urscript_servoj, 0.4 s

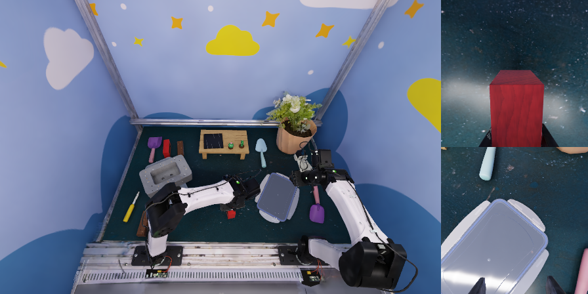R joints -4 67 56 -50 -7 -12, 287 -302 163, 49 8 -87, 17 -99 1, 48. L joints -63 107 80 -59 -13 -72, 195 2 74, 23 4 -97, 19 -98 0, 32. Camera -121 65 880, 63 -2 -78, -1 -100 2
servoj([-0.0647, 1.1698, 0.9748, -0.8696, -0.1284, -0.2122]) # right
rq_move(124) # right
servoj([-1.0976, 1.8760, 1.4024, -1.0319, -0.2186, -1.2542]) # left
rq_move(167) # left

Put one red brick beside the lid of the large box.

rq_move(125) # right
servoj([-1.1328, 2.0232, 1.5759, -0.9910, -0.2241, -1.1035]) # left
rq_move(187) # left
